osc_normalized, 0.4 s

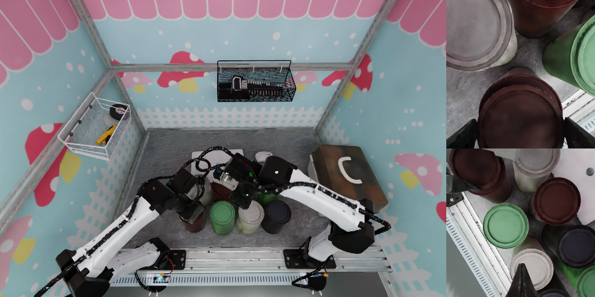R 158 6 266, 17 33 -93, 89 -46 0, 0. L 158 178 170, 22 -18 -96, -62 -78 0, 88. Camera -115 47 878, 63 0 -78, -1 -100 0

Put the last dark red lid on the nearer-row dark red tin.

[0.000, 0.000, 0.000, 0.000, 0.000, 0.000, 1.00, 0.009, -0.010, -0.050, 0.039, 0.046, 0.001, -0.74]
